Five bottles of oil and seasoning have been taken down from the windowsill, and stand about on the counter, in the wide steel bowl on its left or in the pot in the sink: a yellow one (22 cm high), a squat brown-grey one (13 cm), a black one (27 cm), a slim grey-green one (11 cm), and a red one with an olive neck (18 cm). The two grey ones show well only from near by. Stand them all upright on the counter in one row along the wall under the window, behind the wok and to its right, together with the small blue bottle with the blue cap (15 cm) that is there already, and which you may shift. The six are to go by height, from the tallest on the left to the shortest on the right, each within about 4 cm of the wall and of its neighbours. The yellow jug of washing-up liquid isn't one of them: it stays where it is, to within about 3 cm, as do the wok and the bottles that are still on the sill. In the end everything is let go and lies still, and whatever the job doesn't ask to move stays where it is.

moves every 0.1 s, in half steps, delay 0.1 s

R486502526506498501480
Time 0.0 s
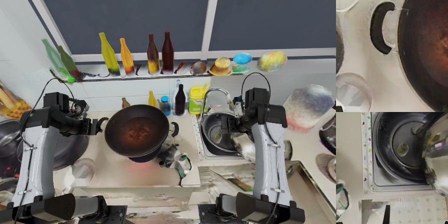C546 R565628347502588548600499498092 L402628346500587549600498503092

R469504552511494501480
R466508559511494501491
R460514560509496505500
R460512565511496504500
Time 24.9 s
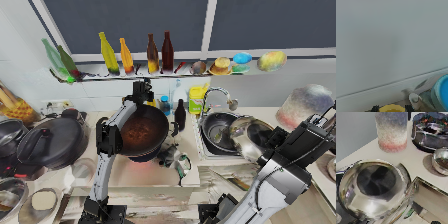C546 R599603315569544558564500424069 L460654442522549585597499476025

L396456498506472501490
L410462498508474502490
L423466499508476502490
L431470496507478504490
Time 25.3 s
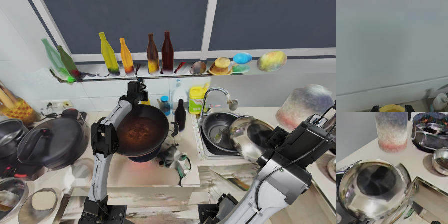C546 R599603315569544558564500424069 L449654443514548586599498485025

L437472495505480503490
L441478495503484504490
L446484495503486504490
L450488495502486505490
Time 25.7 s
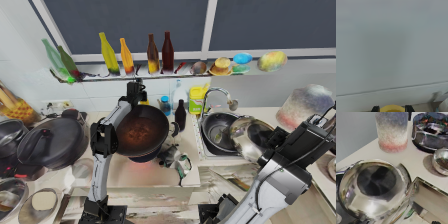C546 R599603315569544558564500424069 L447654444511547588599498489025

L453496495500488504490
L455500496497488505490
L455500496497488505490
L455500496497488505490
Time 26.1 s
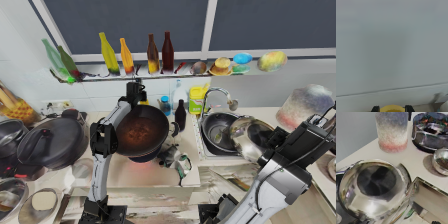C546 R599603315569544558564500424069 L447654444510547588599498490025

L455500496497488505490
L456500497497488505490
L456500497497488505490
L459500496497490505490
L464500494499492506490
L480500496500496504490
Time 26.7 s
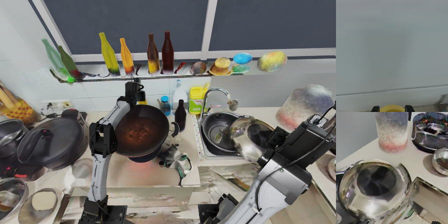C546 R599603315569544558564500424069 L444654444508547588600498492025

L497500496
L510498499
L511498497
L510498499
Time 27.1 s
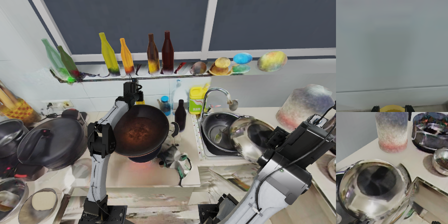C546 R599603315569544558564500424069 L440654443504548588600500496025

L510498499
L512498500
L510498499
L510498499
L510498499
L509498500
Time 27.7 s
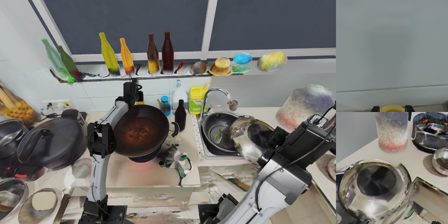C546 R599603315569544558564500424069 L440654443504548588600500496025

L507498499
L506498501
L504500500
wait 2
L502500501500500500528
L502498501500500500528
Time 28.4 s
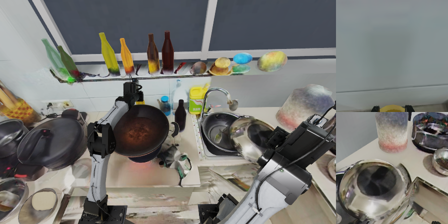C546 R599603315569544558564500424069 L440654443504548588600501495030

L502498501499498497516
hold
L501496503
L501494503
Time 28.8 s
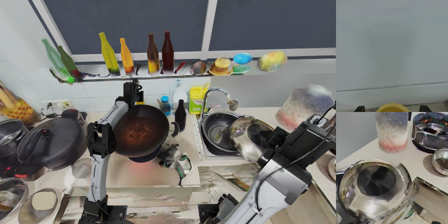C546 R599603315569544558564500424069 L440655443504548587600502494051

L500470500506498497500
L500446496509500496500
L489436478509506496500
L479424459507514495500
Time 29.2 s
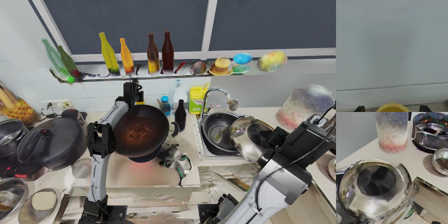C546 R599603315569544558564500424069 L440655443504549587600501495051

L463426443505526496500
L438438443504532497500
L442464459503528499500
L446492466499530502516
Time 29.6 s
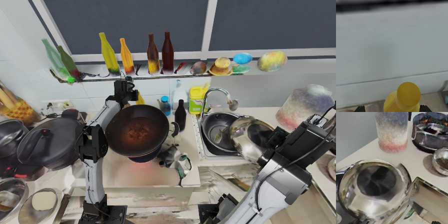C546 R599603315569544558564500424069 L432646435512548587599499487051

L452510462497536501516
L455510462497538501508
L442504461499538502500
L446498461502536501500
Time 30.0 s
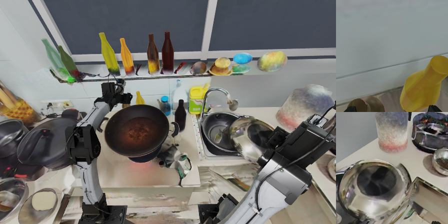C546 R599603315569544558564500424069 L423649431521551584597498477067

L457498463504536502500
L474496468504530500500
L483496473504528500500
L488494473503524499500
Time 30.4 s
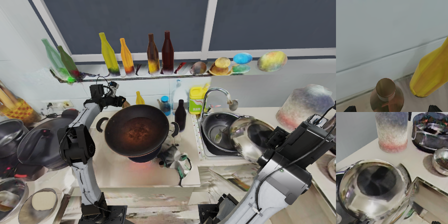C546 R599603315569544558564500424069 L412651427531552580594498465068

L484494475503522499500
L481492480504518500500
L484492484505516498500
L487492486505514498500
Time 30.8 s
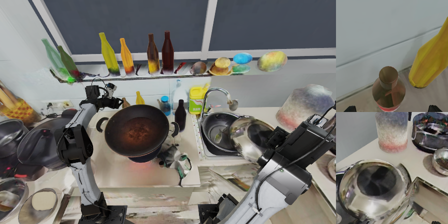C546 R599603315569544558564500424069 L409652425536553577591498458068

L487496486503514499500
L487498486503514499500
L487496491504512500500
L491494495505510498500
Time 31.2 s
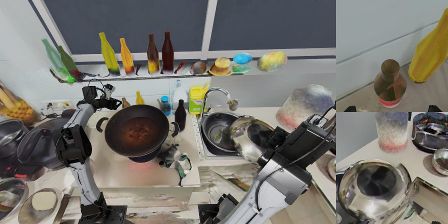C546 R599603315569544558564500424069 L407653423540553575589498454068

L495494497504508497500
L497494496504506497500
L496496498504506497500
L496496498504504497500
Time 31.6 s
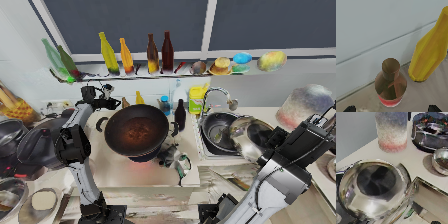C546 R599603315569544558564500424069 L407652422541552575588499453068

L496496498
L496496500
hold
hold
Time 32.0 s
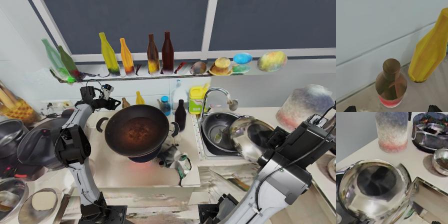C546 R599603315569544558564500424069 L406652422542551575588498452068

hold
hold
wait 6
L508512518
L518522537
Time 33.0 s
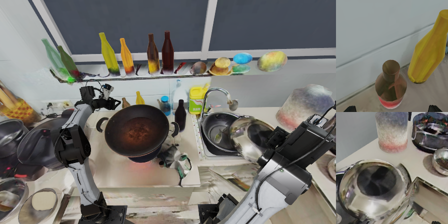C546 R599603315569544558564500424069 L406651422543550575587499451068

L527534554
L532538558
L537530552
L534518546
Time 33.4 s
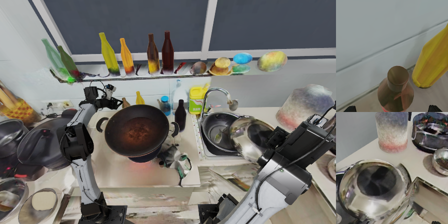C546 R599603315569544558564500424069 L408657429543551575587498451068

L524506536
L519506531
L520508529
L520510529
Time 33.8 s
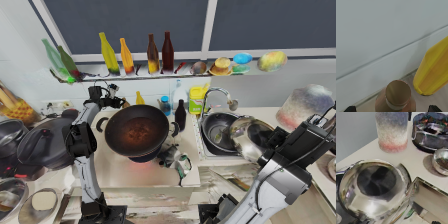C546 R599603315569544558564500424069 L410658433543550575587499451068

L521512528
L522512526
L523512524
L521512523
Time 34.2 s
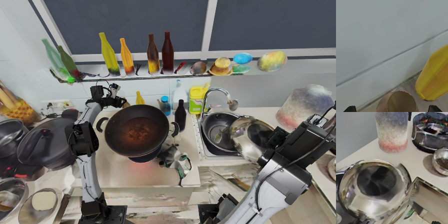C546 R599603315569544558564500424069 L411660436543550575587499451068

L520510518
L517506514
L515504510
L515504510
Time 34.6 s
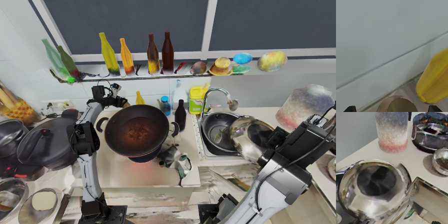C546 R599603315569544558564500424069 L412660437543550575587499451068

L515506510
L515506510
L514506508
L510506503
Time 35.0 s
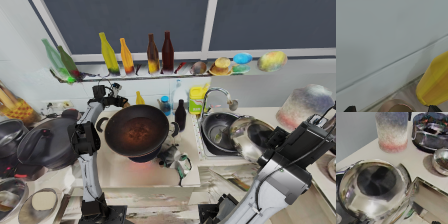C546 R599603315569544558564500424069 L413660438542550576587499451068

L502504501
hold
hold
hold
